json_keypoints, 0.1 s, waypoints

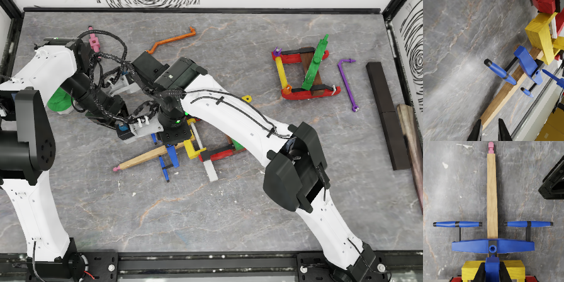R 293 99 102, -9 24 -97, 94 34 0, 11. L 331 195 65, -34 -57 -75, -35 -66 66, 15. Camera -7 5 853, 36 -2 -93, -1 -100 2
{"right": {"points": [303.3, 69.4, 217.7, 278.0, 93.2, 101.8, 307.5, 103.8, 101.7]}, "left": {"points": [371.1, 263.9, 154.9, 324.5, 183.8, 76.6, 336.8, 207.2, 53.3]}}

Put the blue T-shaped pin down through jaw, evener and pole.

{"right": {"points": [305.3, 66.1, 217.0, 284.2, 95.3, 102.1, 303.0, 102.1, 102.1]}, "left": {"points": [371.0, 263.1, 156.8, 324.8, 183.7, 77.7, 337.1, 206.9, 54.9]}}
